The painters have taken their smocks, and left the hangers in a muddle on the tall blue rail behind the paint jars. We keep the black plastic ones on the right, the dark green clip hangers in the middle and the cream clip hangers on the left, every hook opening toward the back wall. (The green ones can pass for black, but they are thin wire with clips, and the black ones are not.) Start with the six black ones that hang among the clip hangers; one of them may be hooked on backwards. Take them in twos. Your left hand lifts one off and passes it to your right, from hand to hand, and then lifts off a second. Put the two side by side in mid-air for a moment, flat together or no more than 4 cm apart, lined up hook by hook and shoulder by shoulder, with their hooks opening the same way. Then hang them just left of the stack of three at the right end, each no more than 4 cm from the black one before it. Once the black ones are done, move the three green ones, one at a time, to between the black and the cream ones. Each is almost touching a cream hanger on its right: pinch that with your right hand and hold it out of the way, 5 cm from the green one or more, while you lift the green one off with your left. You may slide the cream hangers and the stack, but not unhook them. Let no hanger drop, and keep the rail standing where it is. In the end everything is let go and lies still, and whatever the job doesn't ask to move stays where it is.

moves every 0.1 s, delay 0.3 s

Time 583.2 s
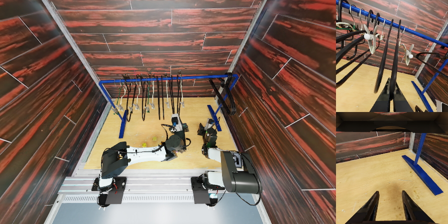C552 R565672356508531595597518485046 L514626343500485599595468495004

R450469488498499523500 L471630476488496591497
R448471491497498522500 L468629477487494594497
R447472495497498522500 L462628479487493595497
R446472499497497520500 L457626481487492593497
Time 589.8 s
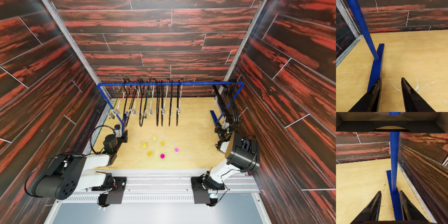C552 R603673363517520597598502483040 L409683350499537593600502501040

L496465513515503501500
L504466509514504502500
L504467509514504502500
L504467509514504502500
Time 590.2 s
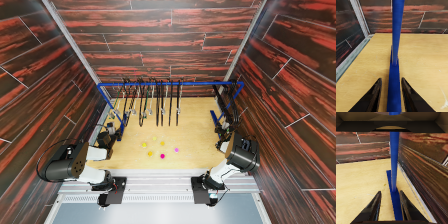C552 R603673363517520597598502483040 L398683354494535594600500507040

L504467509514504502500
L504467509514504502500
L504467509514504502500
L504468508513504502500
L503471507512503502500
L501476506510502501500
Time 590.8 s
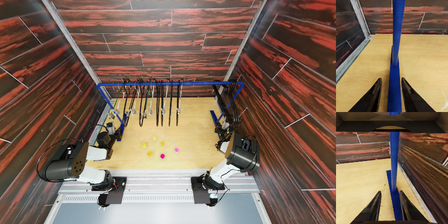C552 R603673363517520597598502483040 L398682355494533594600500506040

L500483505507501501500
L500491503504500500500
L500496502
hold
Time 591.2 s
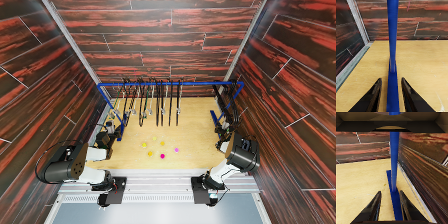C552 R603673363517520597598502483040 L400676356497525597600501503040

L498501500
L499502500
L499502499
L499503499
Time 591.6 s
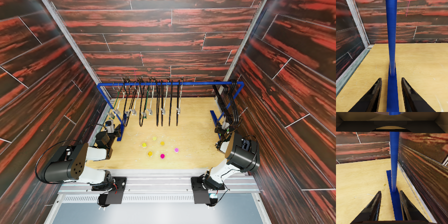C552 R603673363517520597598502483040 L400674357497522597600501503040

L499503499
L500503499
L500503499
L499503499
L499503499
R506505510499502500500 L500502513
R512510520498502499500 L501502527501500500500
R513513528498502500500 L500507536500500500500
R511513529497502501500 L501513536498500500500
R505510527 L501511530
R502508525 L500508528
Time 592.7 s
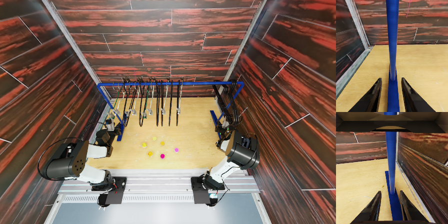C552 R607675367518520596598502481040 L399675364497522598600501503040

R500507514499500501500 L499507516
R498506504 L500506506
R496505499499499501468 L500504499499500499469
R496503499499499501468 L500504499499500499469
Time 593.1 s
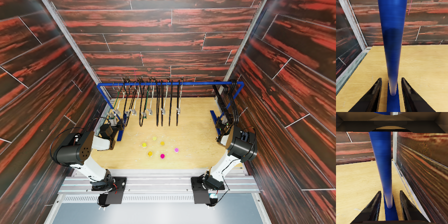C552 R609676376519520596598501480040 L399677373498522597600501502040

R496503499499499501483 L501504499499500499482
R500503498499501501492 L500504499499499500493
R499503498499501502492 L499504499499499500493
R499503498499501502492 L498504499499499500493
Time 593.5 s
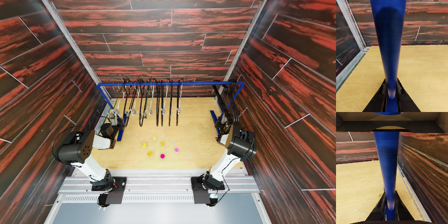C552 R608676376517520596598501482016 L400677373499522597600500501016

R499503499 L498503499
R499503500 L499503500
R499505502 L499504501
R499506504 L498504502499498500490
R499507509498500502490 L498504503
R498508513498500503490 L497505505499497500490
R498508520497499503490 L496505507499496500490
R497509526497499503490 L496505509498495500490
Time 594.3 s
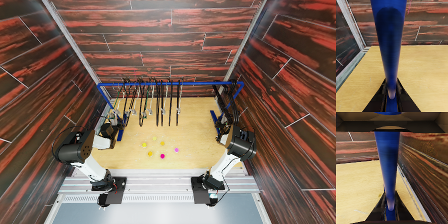C552 R608676376517520596598500482016 L400677373499522597600500501016

R497509529497498503490 L495505510498495501490
R496510530497498503490 L495506511498495501490
R495510530496498503490 L495506511498495501490
R495510531496498503490 L495506511497495501490
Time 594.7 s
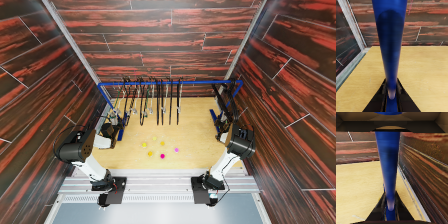C552 R608676381516520597599500484016 L400677374497522598600500503016

R494511531496497503490 L495506511497494501490
R494511531496497503490 L494506511497494501490
R494510529497498503490 L494506511497495501490
R494510527497498503490 L494506510497495501490
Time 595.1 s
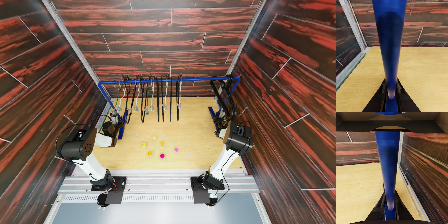C552 R608676390513520597599500487016 L400677377494521598600500506016

R495510523497498503490 L494505509498496501490
R496509521497498503490 L495505508498496501490
R497506516498499502490 L496505506498498501490
R498504512 L497504505
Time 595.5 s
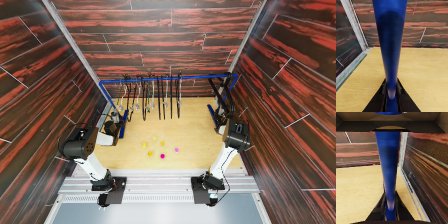C552 R607676397511520597599500489016 L400677379491521597600500509016

R498504509 L497504504
R498504508 L497504504
R498504508 L497504504
R498504507 L497504504
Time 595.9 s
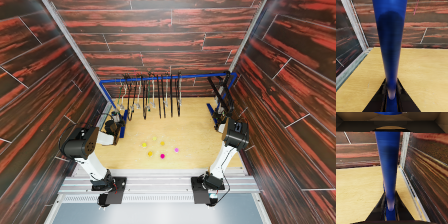C552 R607676399510520597599500490016 L400677380491521597600500510016

R498504507 L497504503
R498504505 L497504502
R498504504 L497504500
R498504503 L497504500
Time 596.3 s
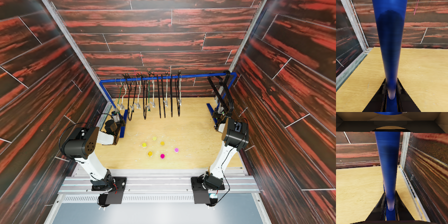C552 R607676400510520597599500490016 L400677380491521597600500510016

R499504502 L497504499
R499504501 L498504499
R499504500 L498504498
R499503500 L498504498
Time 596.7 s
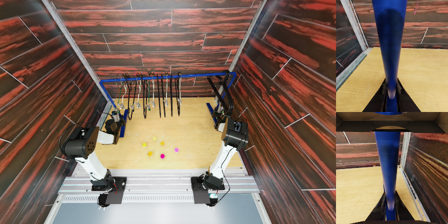C552 R607676401510521597599500490016 L400677381490522597600500510016

R499504500 L498504498
R499504500 L498504498
R499504500 L498504498
R499504500 L498504498
R499504500 L498504498
R499504500 L498504498
R499504500500500502520 L498504498499499501521
R499504500500500502520 L498504498499499501521
R500501498500500500516 L499501497499500500517
R501494495502499498500 L507490498503502498500
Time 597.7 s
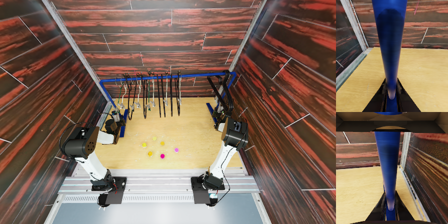C552 R607677402510521597599501490019 L400677381490522597599501510019

R499485482504498496500 L510484486504503498500
R497481469505498495500 L513482474504503498500
R485482455502498495500 L521482460503504498500
R478472450501499495500 L529478457503506497500
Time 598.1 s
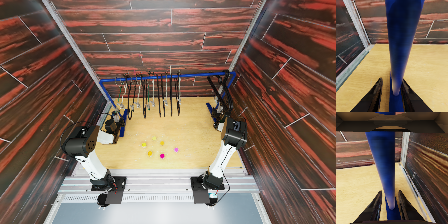C552 R607680402510524597599504489035 L398681380487526596599503512036

R469464449501499494500 L542477459503509496500
R465467449500500495500 L554479461502512496500
R458478448496499498500 L558481463503509496500
R455488447493499501500 L556483463504506496500
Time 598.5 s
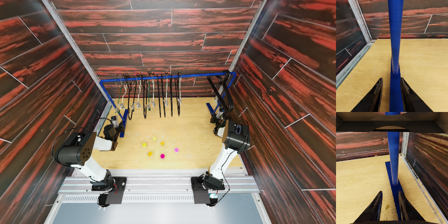C552 R601682386510531595599507488035 L402681365488531594599505511036

R455492449490500505510 L554480464507500495492
R454493451489501509510 L552477465509495494492
R453491455490501511506 L556477466510494493494
R453493456489501512500 L558479466509493493500
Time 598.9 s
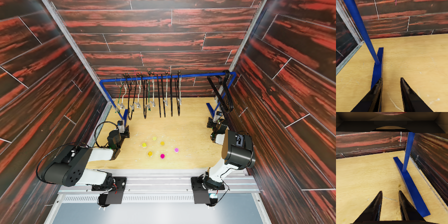C552 R586677371507538592599508489039 L421678353498531595600507500033

R459491465493500510500 L558481466509494493500
R466487473496499507500 L560479467509495493500
R482490484500498502500 L563474471509496493500
R494491492503498498500 L566470472509497493500
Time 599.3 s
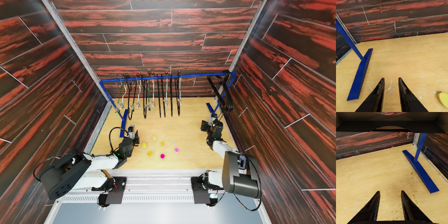C552 R569670360501545590598519490045 L443675342500526597599510497028

R502494496504498497500 L567464476510497494500
R502494497505498497500 L568463477509498495500
R502493497505498497500 L566461481509499496500
R500494497504498497500 L565458483508499497500
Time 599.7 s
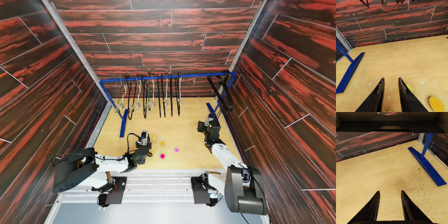C552 R564668358498546589597522490045 L467668333502518598599511496028

R501494497504498497500 L561455489506499498500
R501493497505498497500 L559452493505499498500
R501493498505498497500 L552449500504498499500
R500492499504498497500 L547448505503498499500
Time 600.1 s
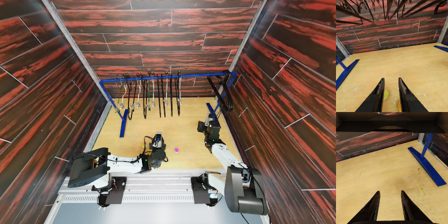C552 R564668358498546589597522490045 L486659330502510599599512497028

R500492501504499498500 L544448506503498499500
R499494501 L544447506503498499500
R500498501 L538454504503499497500
L533461502502501496500
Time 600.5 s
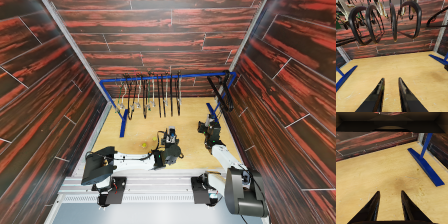C552 R564667357499543590598520492045 L505641333496505600599510503028

R499502499 L520474498502503494500
R500502499 L513482495501504491500
R500502499 L508489493501504492500
L507489493501504492500
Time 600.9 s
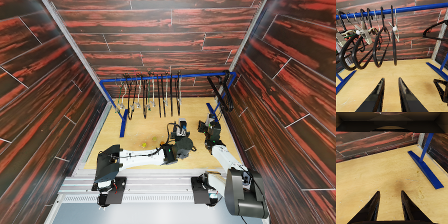C552 R564665357499542591598520493045 L514630336493502600599509507028

L507489493501504491500
L507489493501504491500
L507489493501504491500
L507488494501504491500
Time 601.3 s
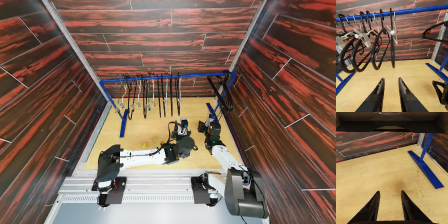C552 R564666357499542591598520492045 L515629336493502600599509507028

L507489495501504492500
L506491495501504494500
L505493495501503496500
L503494497501503498500
L501495499
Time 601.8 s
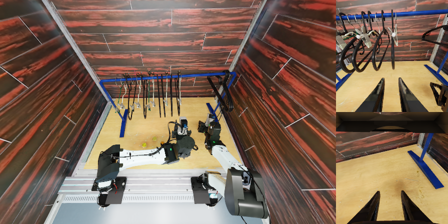C552 R564666357499542591598520492045 L516628335494502600600504506028

L499496500
L498497500
L498498500
L497499500
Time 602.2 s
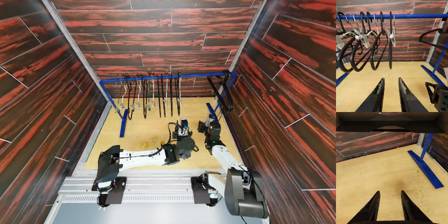C552 R564666357499542591598520492045 L517627335496501600600501504028

L497500500
L497500500
L498500500
hold
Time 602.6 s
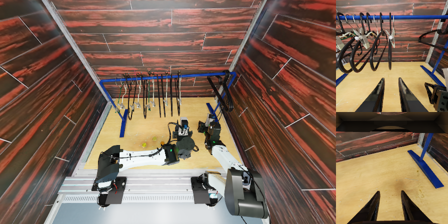C552 R564666357499542591598520492045 L517627335497501600600502503028

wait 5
L502501514500501500500
L504501528500502501500
L504501538
L502501546
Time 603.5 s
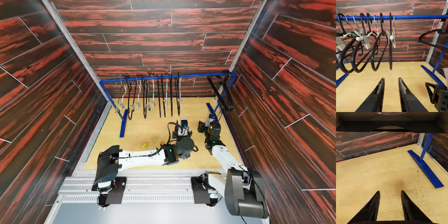C552 R564666357499542591598520492045 L517627334497501600600502503028

L503504541500500501500
L507510534
L510514518499501503500
L509513507499500503500
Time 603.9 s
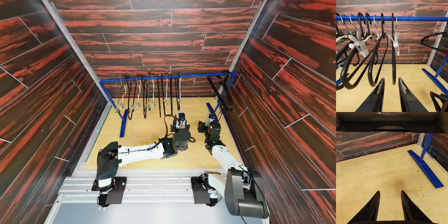C552 R564666357499542591598520492045 L514623346496500600600499504028

L509512502499500503473
L508511502499500503473
L507511503499500503488
L506511504499499503500
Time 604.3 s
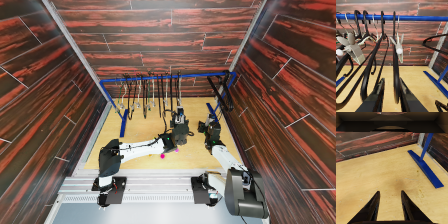C552 R564666357499542591598520492045 L514623350496500600600499504020

L506510505499500502500
L505508506
L499506505499505502499
L494505504499509502499
L488496503498509503499
L485487502498508505499
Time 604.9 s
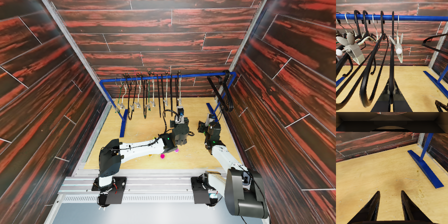C552 R564666357499542591598520492045 L514624350497500600600499503003

L490478501498504504499
L492473500498501503499
L497478500500500500499
L499484500
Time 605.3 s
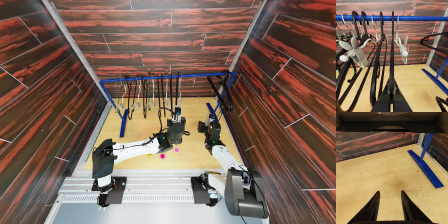C552 R564666357499542591598520492045 L510621350504502600600502496003

L498489500501500497499
L498490500501500497499
L498490500501500497499
L498490500501500497499
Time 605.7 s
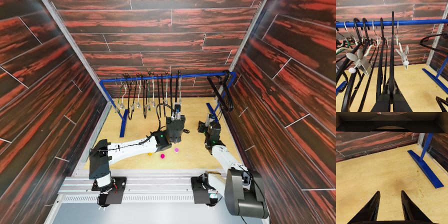C552 R564666357499542591598520492045 L510618350504503600600504496003

L498490500501500497499
L498490500501500497499
L498491500
L498491500
L498494500
L499497501
hold
L501502501
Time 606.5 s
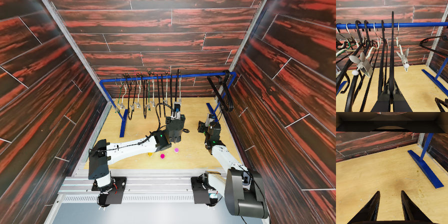C552 R564666357499542591598520492045 L510616350504502600600502496003

L501502501
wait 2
L500502501
L500502501
L501502501
L501502500
L501502500
L498497500
L496492500499500501499
L496492498
L496493495500500500499
L494495485501499499499
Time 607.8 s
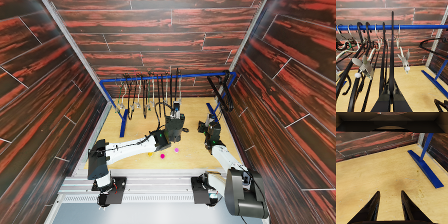C552 R564666357499542591598520492045 L510615350504502600600502496003

L493496477501498499499
L491497470501497500499
L492499463
L494507461500497500499
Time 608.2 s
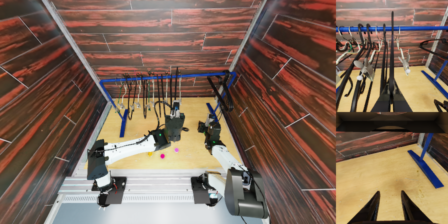C552 R564666357499542591598520492045 L509614350504502600600501496003

L494514461500497499499
L496530475501498498499
L497544488501499496499
L496556497501499496499
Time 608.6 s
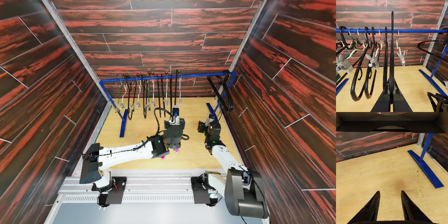C552 R564666357499542591598520492045 L509613338504501600600499496003

L497564499501499496499
R499500500 L499574499501499497499
R497500499499500501500 L500582500
R489497495499501506500 L496581500501499505499
